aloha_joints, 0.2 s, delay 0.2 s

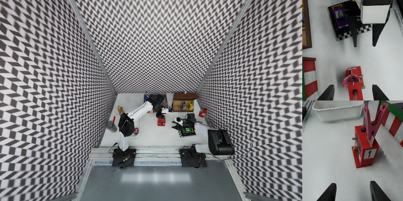R joints 1 80 28 -13 -62 -62, 234 -151 88, 18 88 -43, 98 -20 -1, 45. L joints -43 113 105 -61 28 54, 281 -59 183, -10 -58 -81, -98 21 -2, 52. Camera -112 59 896, 63 1 -77, 0 -100 -1
[-0.743, 1.968, 1.829, -1.060, 0.496, 0.947, 0.50, 0.013, 1.388, 0.489, -0.230, -1.080, -1.087, 0.43]

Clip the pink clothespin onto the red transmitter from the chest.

[-0.768, 2.014, 1.890, -1.121, 0.438, 0.929, 0.49, 0.013, 1.388, 0.489, -0.230, -1.080, -1.087, 0.41]
